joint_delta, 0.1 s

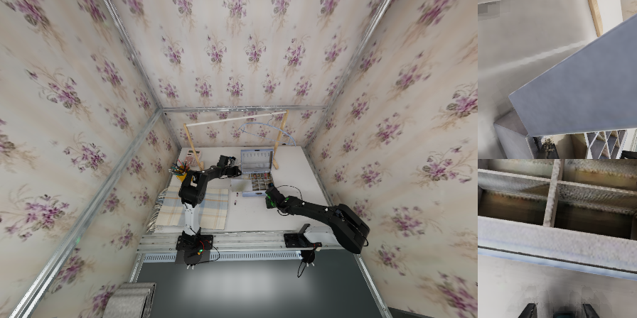R joints 41 75 29 -16 15 28, 234 -154 24, 51 10 -85, 18 -98 -1, 33. L joints -20 118 73 -6 42 -27, 420 32 66, 22 -78 -58, -25 -62 74, 0. Camera -124 59 886, 64 -1 -77, -2 -100 0

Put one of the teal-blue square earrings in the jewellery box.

R499510488501494501501 L498507498489488500500
